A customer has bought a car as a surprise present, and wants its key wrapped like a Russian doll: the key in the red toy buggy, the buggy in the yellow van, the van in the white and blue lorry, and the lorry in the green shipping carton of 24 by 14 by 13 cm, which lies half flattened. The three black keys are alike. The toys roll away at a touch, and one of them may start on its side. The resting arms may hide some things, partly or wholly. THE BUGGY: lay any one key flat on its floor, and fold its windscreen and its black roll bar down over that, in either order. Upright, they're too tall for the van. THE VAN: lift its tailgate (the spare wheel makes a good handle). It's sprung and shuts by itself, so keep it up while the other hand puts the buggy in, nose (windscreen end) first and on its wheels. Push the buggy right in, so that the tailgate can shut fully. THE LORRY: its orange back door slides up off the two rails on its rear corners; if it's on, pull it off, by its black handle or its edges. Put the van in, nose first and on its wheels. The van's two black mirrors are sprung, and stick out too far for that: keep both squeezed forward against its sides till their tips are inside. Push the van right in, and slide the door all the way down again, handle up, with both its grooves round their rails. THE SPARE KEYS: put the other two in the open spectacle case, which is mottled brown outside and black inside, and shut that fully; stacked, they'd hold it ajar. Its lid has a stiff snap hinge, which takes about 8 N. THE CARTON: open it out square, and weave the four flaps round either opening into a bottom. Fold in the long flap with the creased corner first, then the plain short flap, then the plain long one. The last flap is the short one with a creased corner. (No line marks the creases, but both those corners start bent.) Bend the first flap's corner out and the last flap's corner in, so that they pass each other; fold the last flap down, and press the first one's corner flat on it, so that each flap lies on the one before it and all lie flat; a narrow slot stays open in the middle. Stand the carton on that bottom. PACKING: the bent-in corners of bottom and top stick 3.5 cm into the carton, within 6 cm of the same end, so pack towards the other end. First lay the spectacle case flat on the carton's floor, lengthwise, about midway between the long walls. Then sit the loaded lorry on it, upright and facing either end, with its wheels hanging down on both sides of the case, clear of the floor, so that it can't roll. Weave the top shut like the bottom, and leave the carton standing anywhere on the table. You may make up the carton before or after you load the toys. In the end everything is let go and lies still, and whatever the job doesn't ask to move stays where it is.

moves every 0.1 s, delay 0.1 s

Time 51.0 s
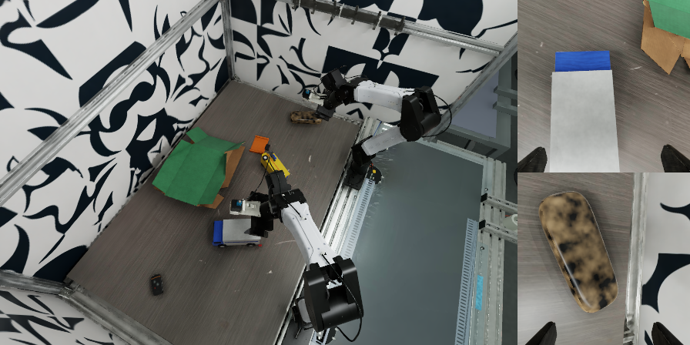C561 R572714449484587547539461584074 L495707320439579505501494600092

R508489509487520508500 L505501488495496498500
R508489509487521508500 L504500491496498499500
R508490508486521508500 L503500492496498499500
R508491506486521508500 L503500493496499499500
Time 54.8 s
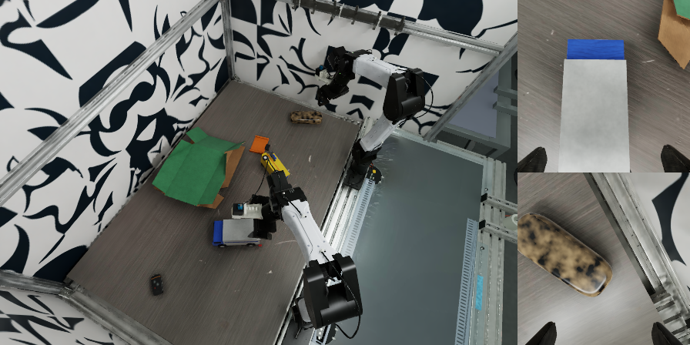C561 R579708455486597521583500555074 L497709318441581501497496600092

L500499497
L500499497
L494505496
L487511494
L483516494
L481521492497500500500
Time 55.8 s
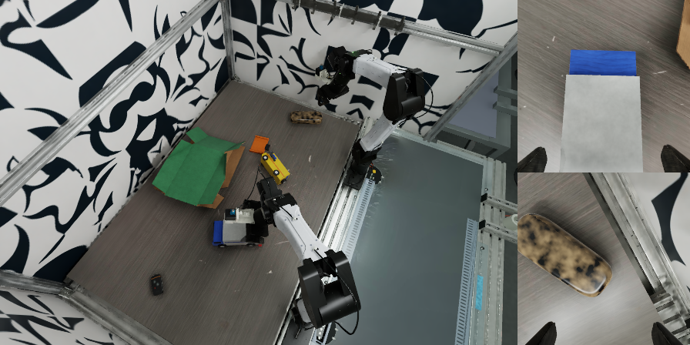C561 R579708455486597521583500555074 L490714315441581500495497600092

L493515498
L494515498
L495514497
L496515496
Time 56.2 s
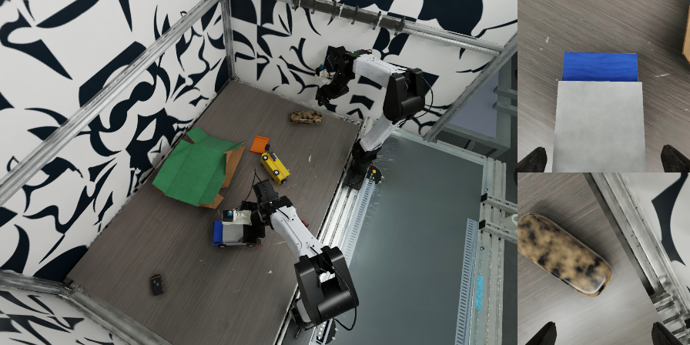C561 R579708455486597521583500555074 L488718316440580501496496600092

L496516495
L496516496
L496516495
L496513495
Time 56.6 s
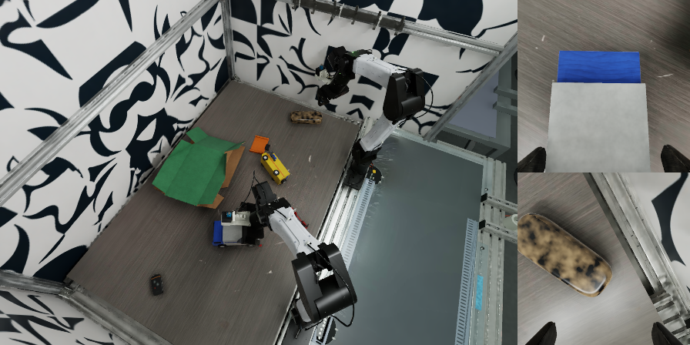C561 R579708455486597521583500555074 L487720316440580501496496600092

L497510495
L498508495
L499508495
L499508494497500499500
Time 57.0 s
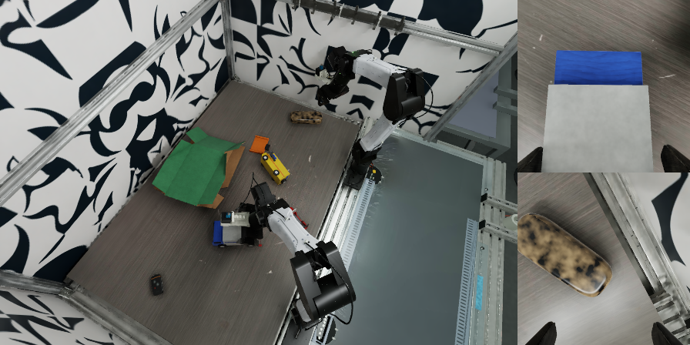C561 R579708455486597521583500555074 L487721316440580501496496600092

L500508494497500499500
L500508493497500499500
L500508493496500499500
L500508493496500499500
L500507494497500499500
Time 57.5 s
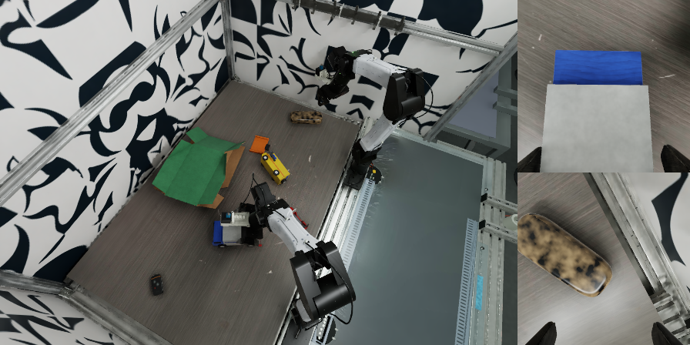C561 R579708455486597521583500555074 L487722316440580501497496600092

L500507494497500499500
L500506494497500499500
L500506494497500499500
L500506494497500499500
L499506494497500499500
L499506494497500499500
L499506494
L500506495
L500506495
L500506495
L500506495
L500505495
L500505495
L500505495
L500505496
L499505496
L499505496
L499504496
L500504496
L500504497
L500504497
L500503497
L500503497
L500503497499499499467
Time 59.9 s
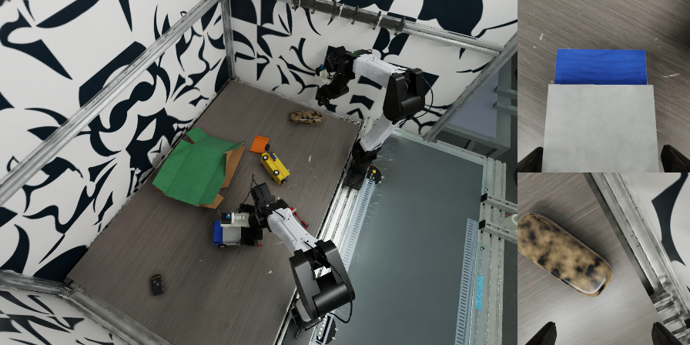C561 R579708455486597521583500555074 L487723316441580500497497600092

L500503497499499499467
L500503497499499499483
L500503498499500499487
L500503497499500499487
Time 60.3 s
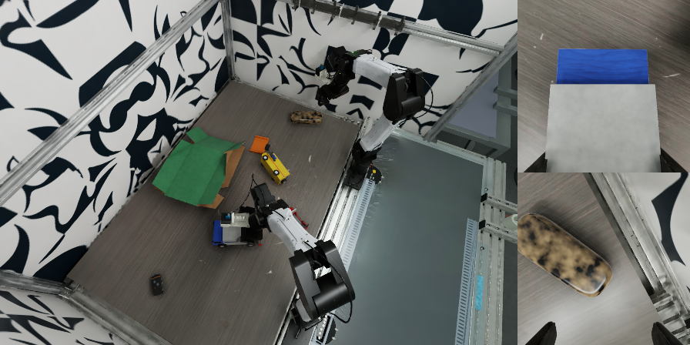C561 R579708455486597521583500555074 L487723316441581500497497600074

L500503497499500499487
L501488499499501500490
L503473500
L507451506499507500490
L509431512500513501490
L512417521503518502490
L516415525502521503490
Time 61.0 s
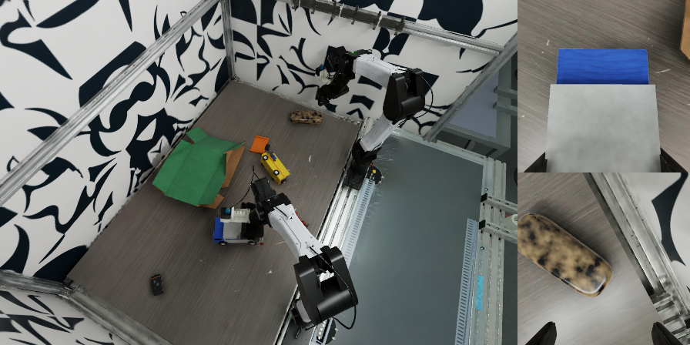C561 R579708455486597521583500555074 L489712317443582502503500600074

L523424528500523502490
L527432529498525502490
L532440534498526501490
L534446539498526502490
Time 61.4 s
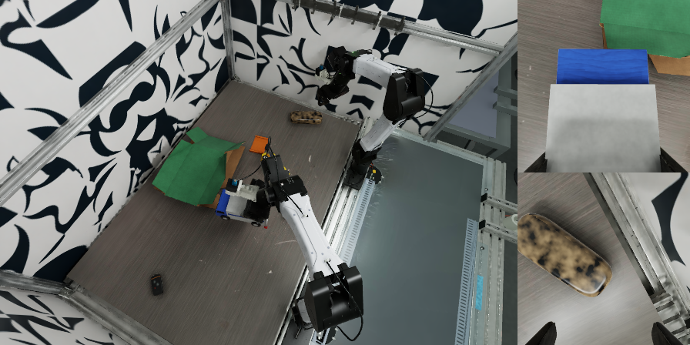C561 R579708455486597521583500555074 L494692326444581515523497597074

L532459539498523502490
L529469536498520502490
L526474533499518501490
L517478524500513502490
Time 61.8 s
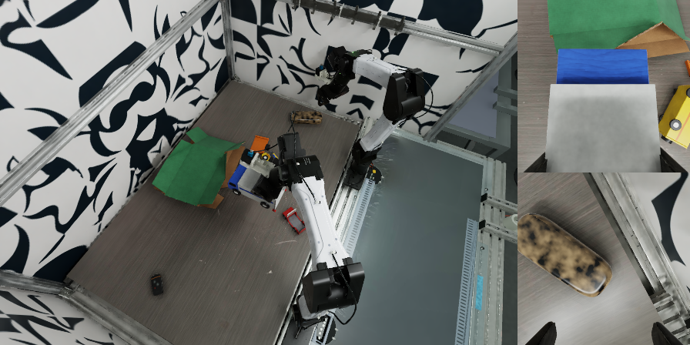C561 R579708455486597521583500555074 L505679340450582528548499588074

L519478526502513502490
L521479529502513502490
L526477537503515502490
L521480531504513502490
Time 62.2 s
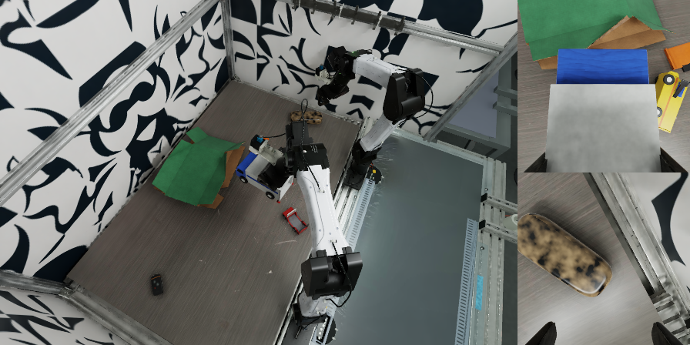C561 R579708455486597521583500555074 L511675349454583532559501581074

L521483530504513501490
L521485531504513501490
L526483540505515501490
L523485533505513501490
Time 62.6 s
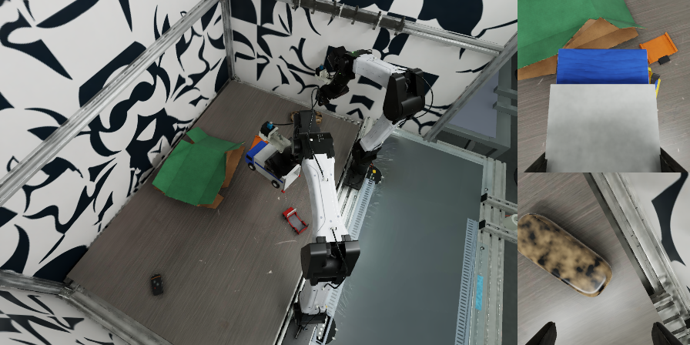C561 R579708455486597521583500555074 L516674356458583536567502574074

L524488533505514501490
L524491533505514501490
L527491540506516501490
L523490534506513501490
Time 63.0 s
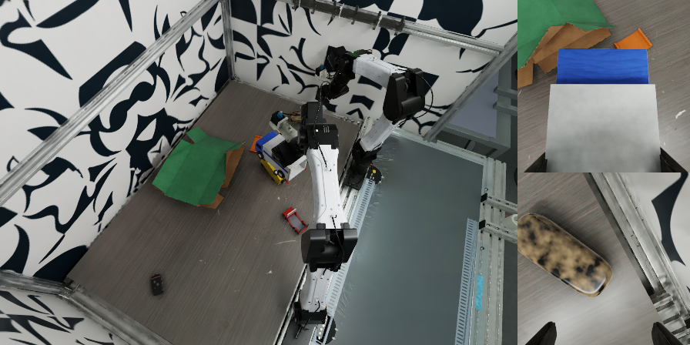C561 R579708455486597521583500555074 L524675367464584542578502563074

L524493534506514501490
L524494535507514501490
L527496540507516501490
L523494535508513500490
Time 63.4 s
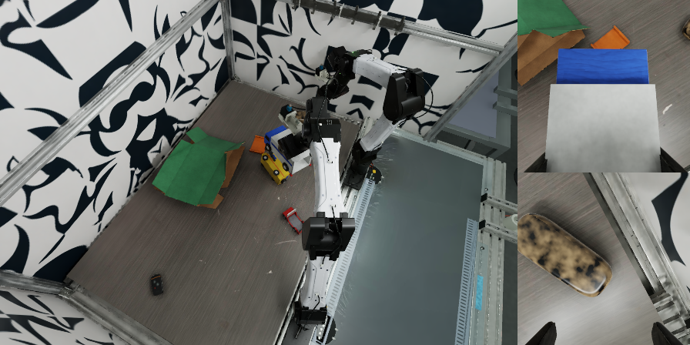C561 R579708455486597521583500555074 L531679376470584545585503552074

L524497536508514500490
L524499536508515500490
L527501542510516500490
L524497536510514500490
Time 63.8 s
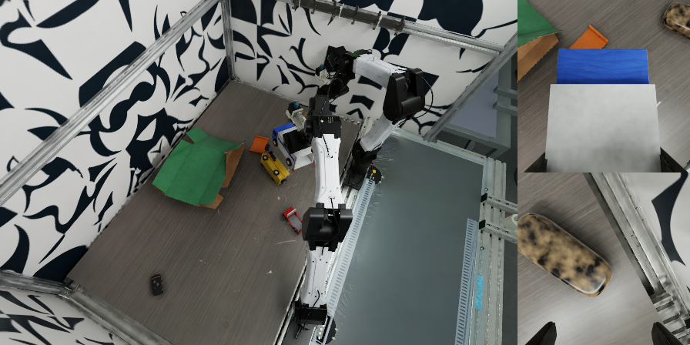C561 R579708455486597521583500555074 L535684382475585546590503543074

L524501535509514499490
L524502536510515499490
L525505541511516499490
L522501534511514499490
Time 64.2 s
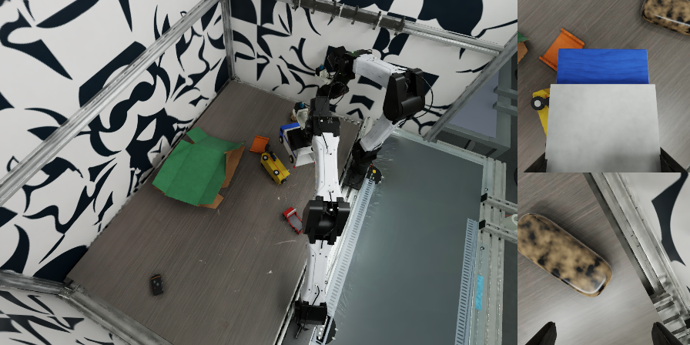C561 R579708455486597521583500555074 L541693391483586549596502529074

L522506533510514499490
L522508532511515499490
L522515534511516499490
L519514529509513499490
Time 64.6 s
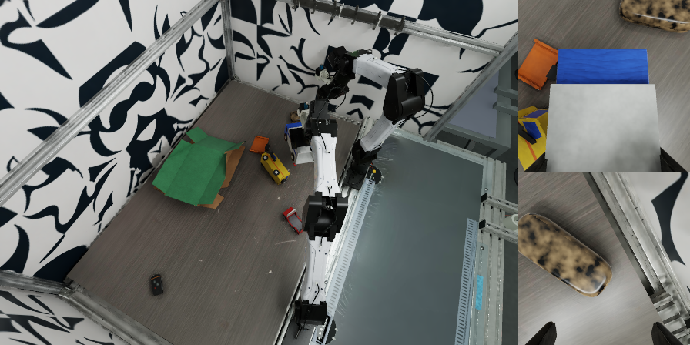C561 R579708455486597521583500555074 L545700397490585551598501517074

L517517528509513499490
L516517528510513499490
L515518528510514499490
L512513527510512498490
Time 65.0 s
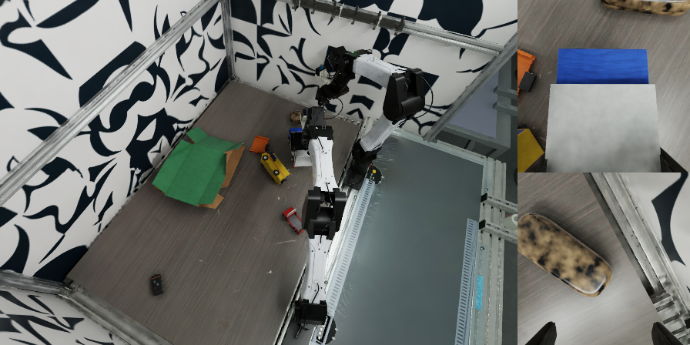C561 R579708455486597521583500555074 L548711400495586551600502506074

L511510525510510498490
L510505522510508498490
L508501521510507498490
L507499520510505498490
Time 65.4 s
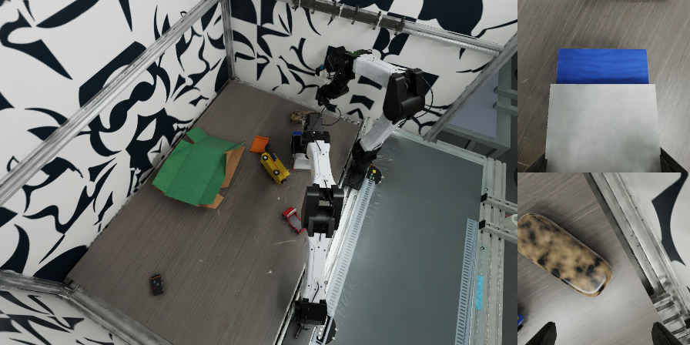C561 R579708455486597521583500555074 L551720403500586551600501498074

L506497519510504499490
L504497517509503499490
L504499514507503499490
L504501511506503499490
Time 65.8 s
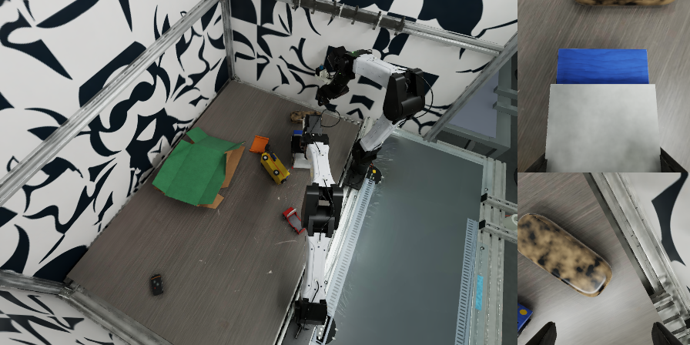C561 R579708455486597521583500555074 L551722405502584555600501496074

L504504510505503498490
L504506508504502498490
L504505506503502499490
L504505504
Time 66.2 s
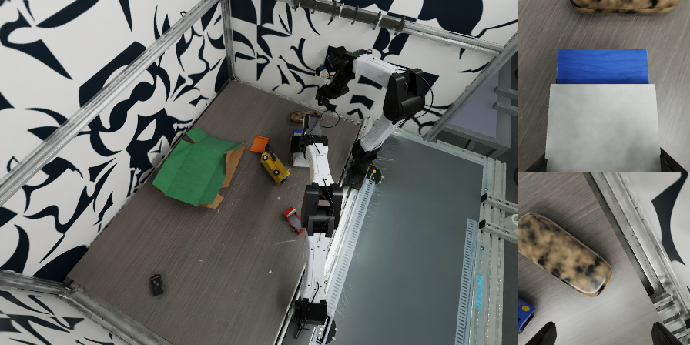C561 R579708455486597521583500555074 L551722407502582558600501495074

L503504502
L504504501
L503504501
L503503500
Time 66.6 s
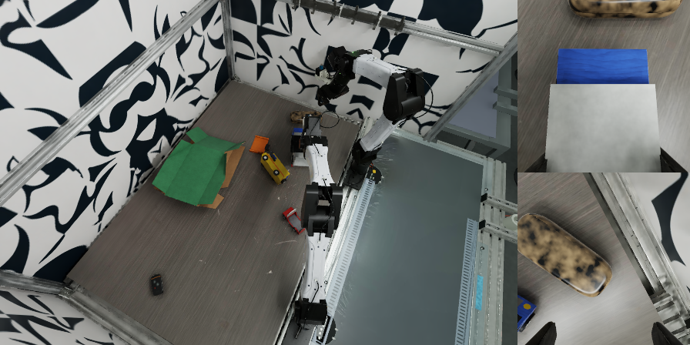C561 R579708455486597521583500555074 L551722408502581559600501495074

L504503500
L504503500
L504503500
L504503500
L504503500
L503503500
L502503500
L502503500
L502503500
L501503500
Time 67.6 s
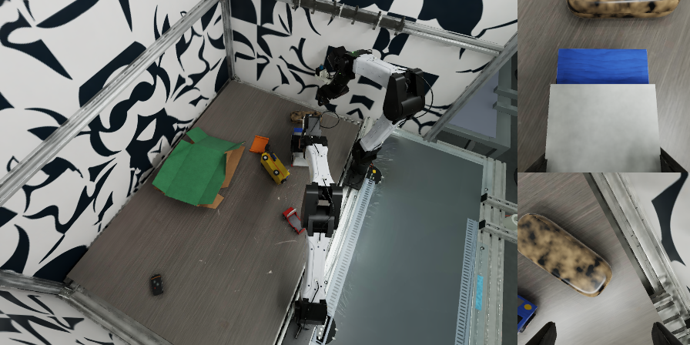C561 R579708455486597521583500555074 L552722408503581559600501494074

L501503500
L501503500
L501503500
L501503500
L500503500
L500503500
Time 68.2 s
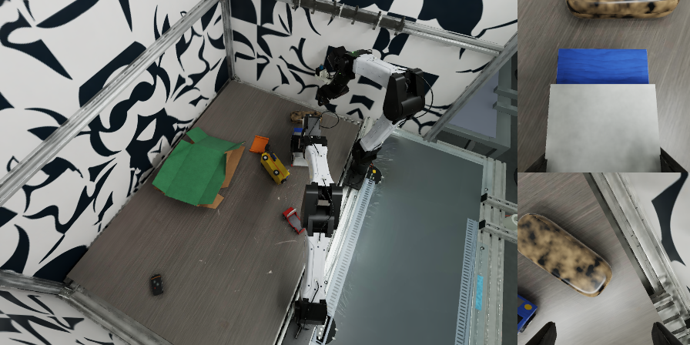C561 R579708455486597521583500555074 L552722408503580559600500494074

L500503500
L500503499
L500503500
L500503499
L500503499
L500503499
L500503498
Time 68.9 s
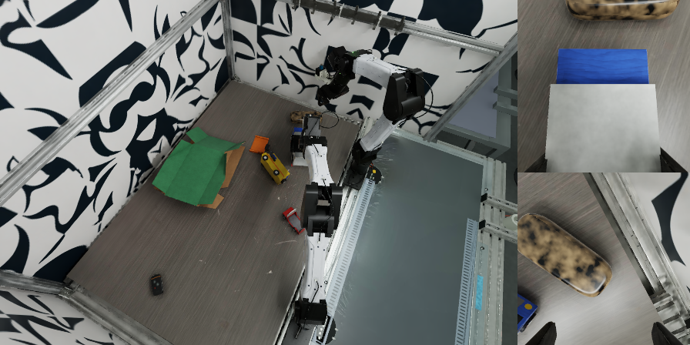C561 R579708455486597521583500555074 L552722408504580560600500494074

L500503498
L500503498498500500519
L500503498498500500519
L500502499499500500515
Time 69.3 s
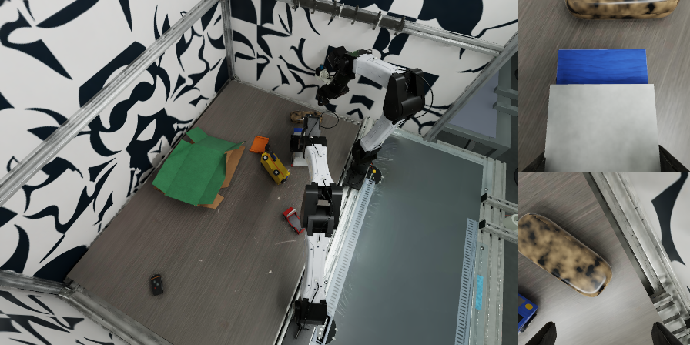C561 R579708455486597521583500555074 L552723408504581559600500494084

L499498500
L499494501
L499493502
L499474498
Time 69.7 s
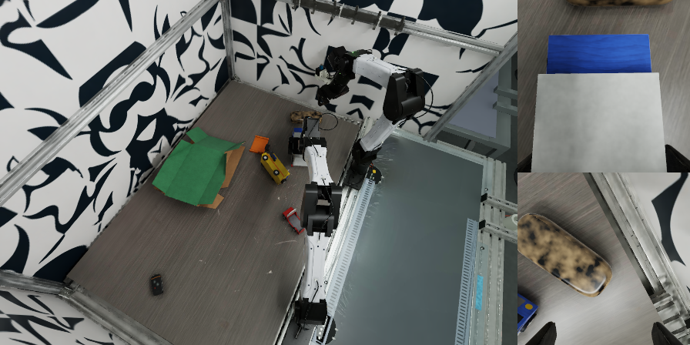C561 R579708455486597521583500555074 L552726407504582557600500493091

L498456492
L496442486502498500500
L495426484503497500500
L495429490505497500500
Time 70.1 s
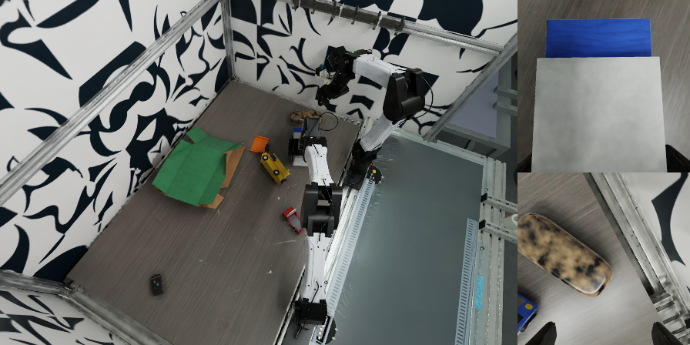C561 R579708455486597521583500555074 L552726404504584554600500493091

L485442488503491499500
L475459483498485498500
L466472476493479498500
L459475473492474498500
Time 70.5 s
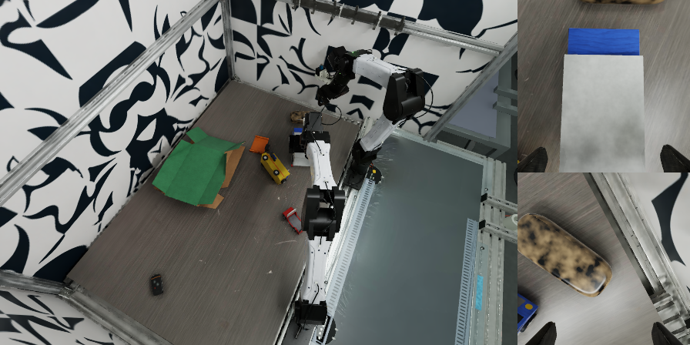C561 R579708455486597521583500555074 L550716399503586551600498498091

L455473473492472498500
L455472473492471498500
L468468482497479499500
L471472483497480500500
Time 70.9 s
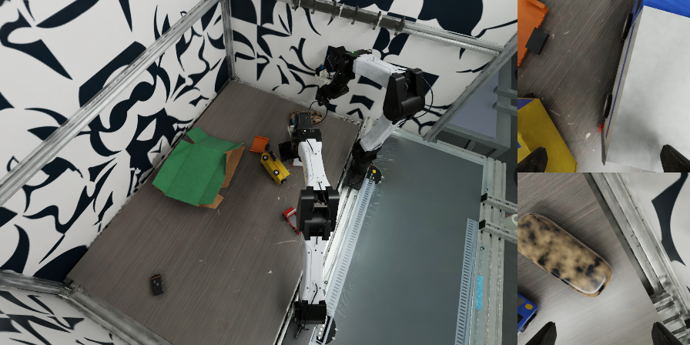C561 R579708455486597521583500555074 L539716391496592538598496521091

L474479481495481500500
L474478482495482501500
L477480487498485501500
L478489487496487502500
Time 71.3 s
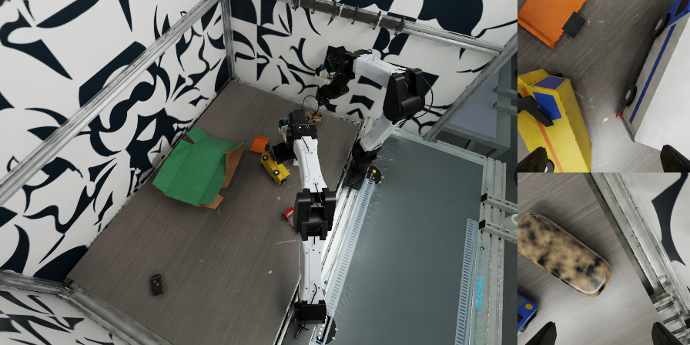C561 R579708455486597521583500555074 L533712387492594533594495535091

L481495486495488501500
L483494488496489502500
L483493490497489502500
L485491493498491502500
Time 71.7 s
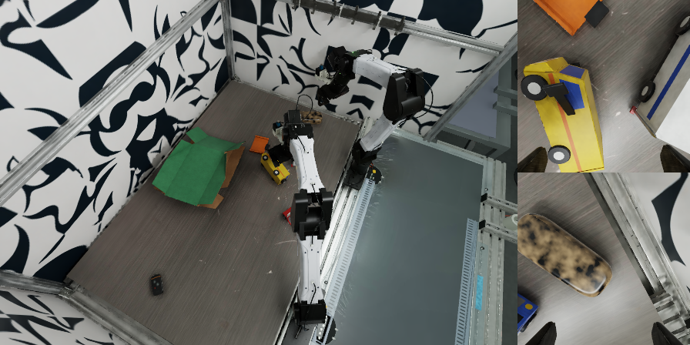C561 R579708455486597521583500555074 L530713384491596528591496542091

L485491494498491502500
L485491493498491502500
L484492491498491502500
L485492491498492502500
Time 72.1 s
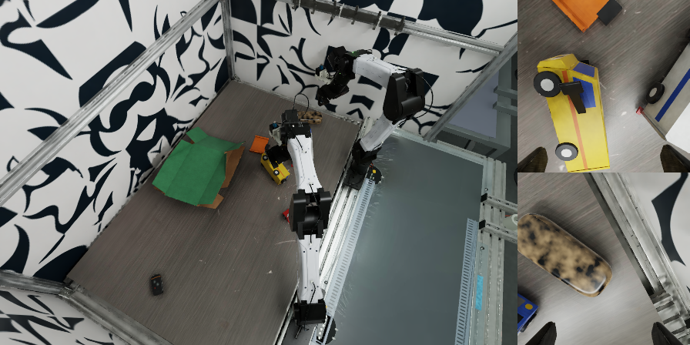C561 R579708455486597521583500555074 L527713383491596525588496547091

L487491494499493503500
L490490496500494503500
L492490498500495503500
L492490498501496503500
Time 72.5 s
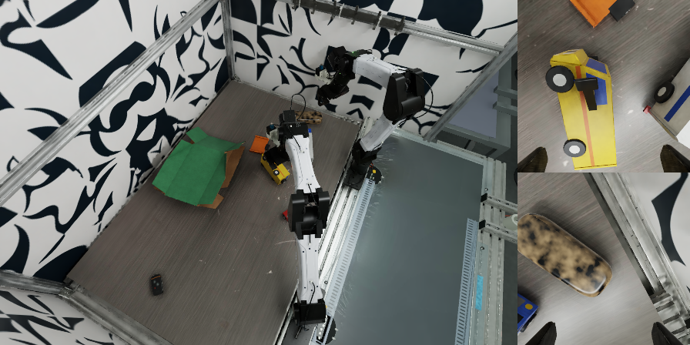C561 R579708455486597521583500555074 L526713382490597523587497550091

L492490498501496503500
L492491497501496503500
L492491497500496503500
L492491497500496503500
L492490498501496503500
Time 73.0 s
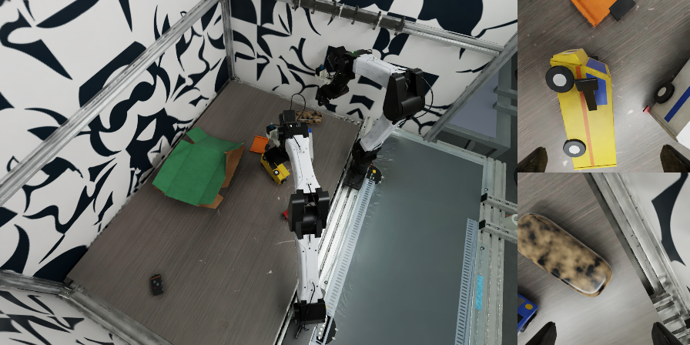C561 R579708455486597521583500555074 L526713382490597523587497550091

L492490498501497503500
L492490498501497503500
L492490498501497503500
L492490498501497503500
L492490498501497503500
L493491498501497503500
L494491499501497502500
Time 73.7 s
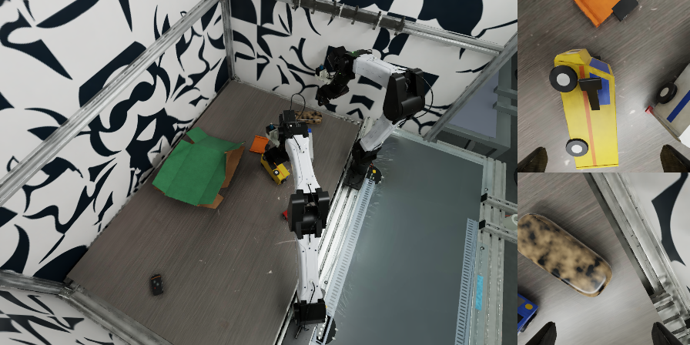C561 R579708455486597521583500555074 L525713381489597522586498551091

L496491500502498502500
L498491501
L499493501
L499493501
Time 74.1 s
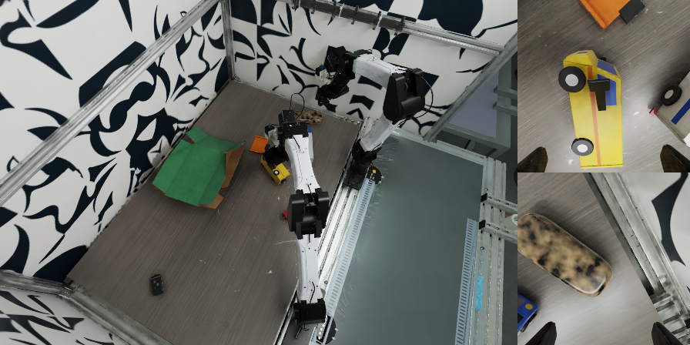C561 R579708455486597521583500555074 L524713381487597522585500552091

L499493501
L500493501
L500493501
L500493501
L500493501
L496505505507498503485
L493513508511496506485
L493513508512496506491
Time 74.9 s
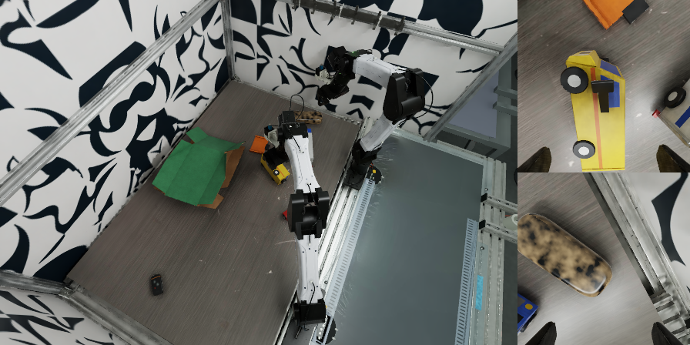C561 R579708455486597521583500555074 L524714381486597522585500553086

L492504518515496505500
L492496523516497504500
L493496519513497504500
L494495514510498503500
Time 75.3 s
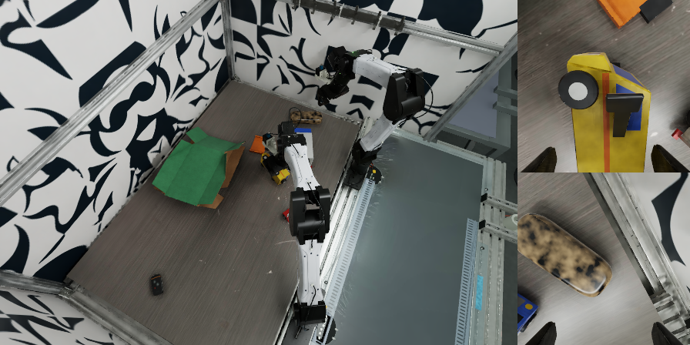C561 R579708455486597521583500555074 L522723380481595525583502556077

L496495511508499502500
L497495508506499501500
L497497506505499501500
L497497505504499501500
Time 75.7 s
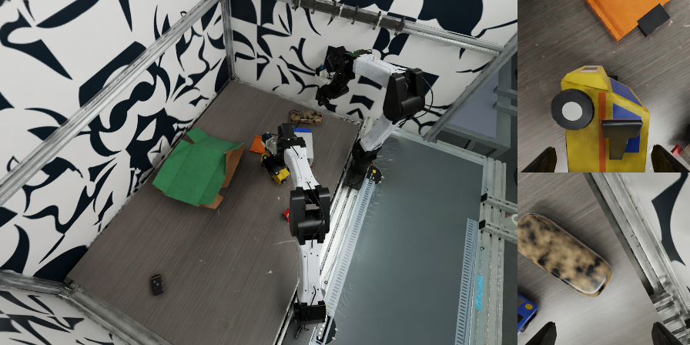C561 R579708455486597521583500555074 L521725383479593530582500557077

L497499503503500501500
L497501503
L498501502
L498500502
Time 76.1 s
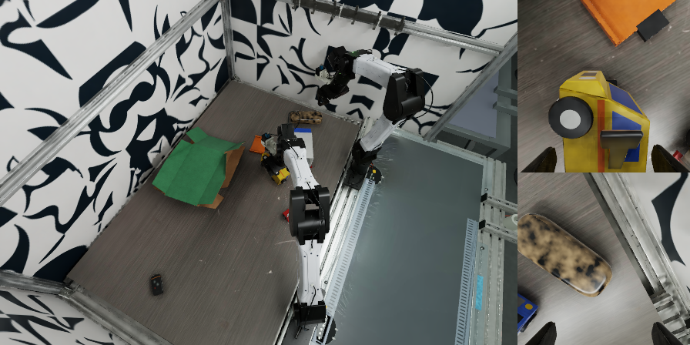C561 R579708455486597521583500555074 L520726384479592531582500557077

L499499502
hold
hold
hold
L499499500501500500460
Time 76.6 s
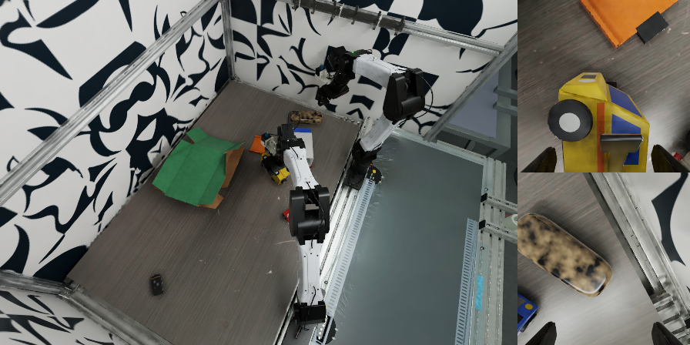C561 R579708455486597521583500555074 L520726384478592532582499557077

L499499500500500500460
L499499499500500500477
L499498499500500500488
L499498500500500500487
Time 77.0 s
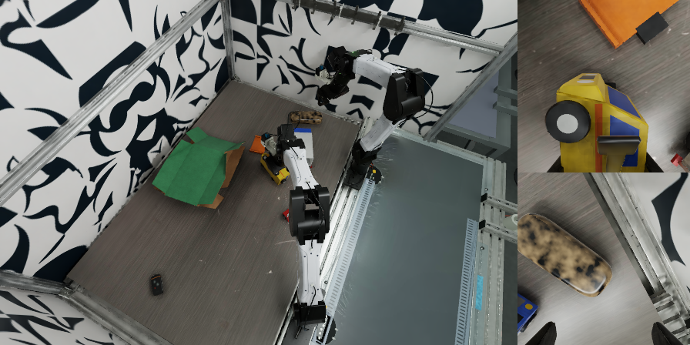C561 R579708455486597521583500555074 L520726384478592532582499557049

L499498500500500500487
L499484499
L499471499
L496456496504497499490
L493448493507494498490
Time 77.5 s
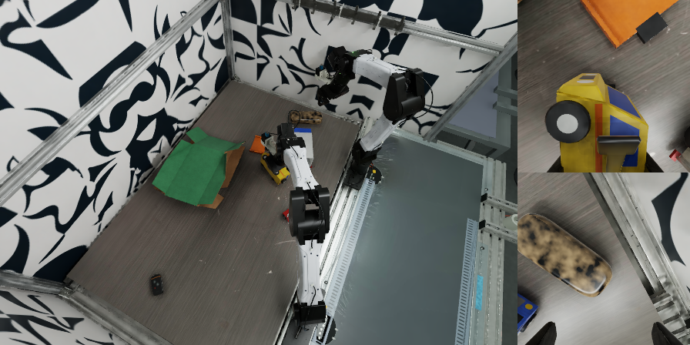C561 R579708455486597521583500555074 L520723384478592532582499557049

L487444484512489496490
L483438480517485495490
L477442474521482494490
L474446476524481493490
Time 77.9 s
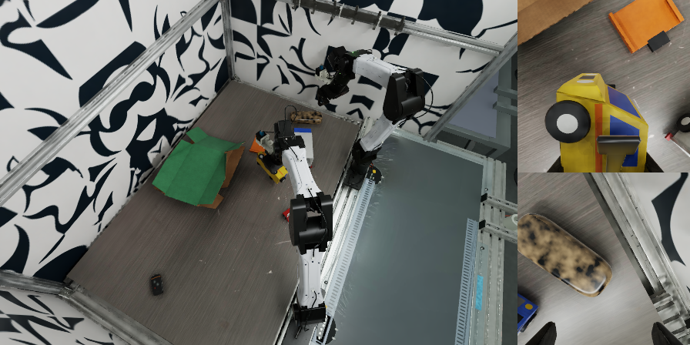C561 R579708455486597521583500555074 L515712377477591535575494566049

L473456478523483493490
L474462481523484494490
L478467487521488495490
L479470486520489495490
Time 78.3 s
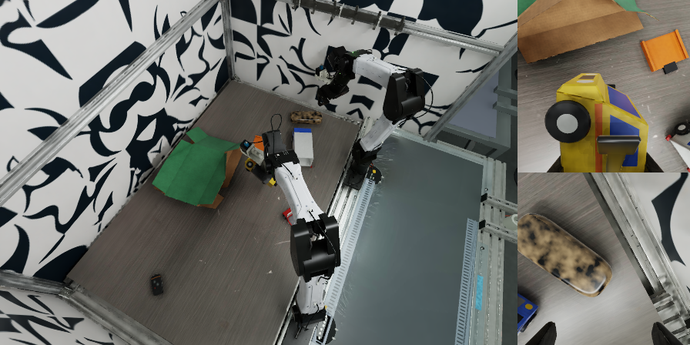C561 R579708455486597521583500555074 L506702365474586544560479577049

L478471485521489496490
L476471482521489496490
L475472480521489497490
L473472482521490497490
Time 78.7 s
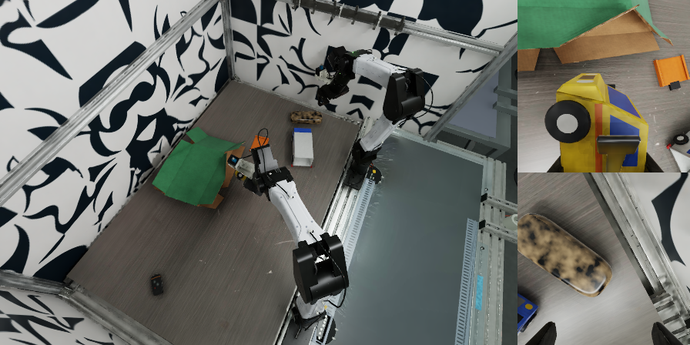C561 R579708455486597521583500555074 L498699355471582550548468582049

L473474482521491497490
L482477492518494498490
L482479492518495499490
L481480490518494499490
